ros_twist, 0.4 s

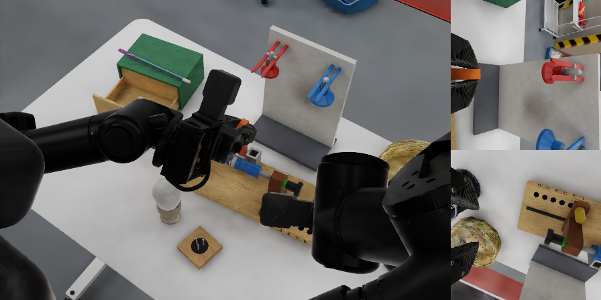R 523 -236 159, 60 11 -79, 70 40 59, 46. L 564 29 151, 79 9 -61, 9 -100 -2, 14. Camera 18 -325 967, 47 34 -81, 59 -81 0

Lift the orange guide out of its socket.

right_twist: {linear: {x: -0.001, y: 0.061, z: -0.025}, angular: {x: 0.61, y: 0.22, z: 0.19}}
right_gripper: {position: 0.047}
left_twist: {linear: {x: 0.000, y: 0.000, z: 0.000}, angular: {x: 0.00, y: 0.00, z: 0.00}}
left_gripper: {position: 0.000}
